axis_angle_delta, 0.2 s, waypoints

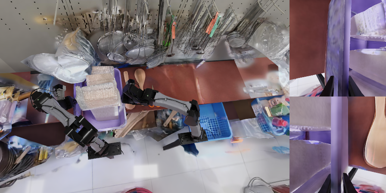R 281 164 171, 37 48 -80, 1 -86 -51, 19. L 288 452 171, 43 -47 -77, 4 -84 54, 22. Camera -104 211 1121, 37 -18 -91, -15 -98 13

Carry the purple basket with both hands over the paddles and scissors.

right position: 3.7 0.6 1.4; rotation: 0.02 -0.91 -0.42 9.2; gripper: 0.0
left position: 1.6 0.2 0.0; rotation: -0.86 -0.40 0.31 11.6; gripper: 0.0
